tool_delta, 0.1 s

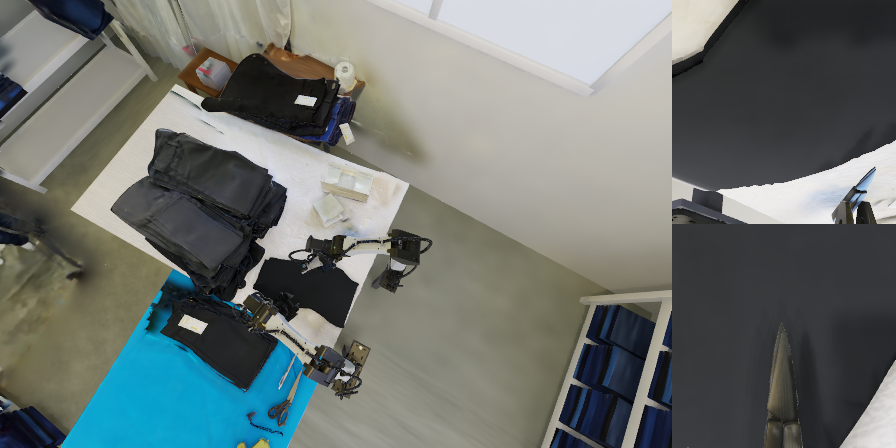R -81 1283 203, -38 89 -23, -47 2 88, 14. L -167 1221 54, 34 88 34, -62 -7 78, 35. Camera 1364, 0 96 29, 100 0 0

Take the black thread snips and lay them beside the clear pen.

R524447486506510483486 L457504514506480495501
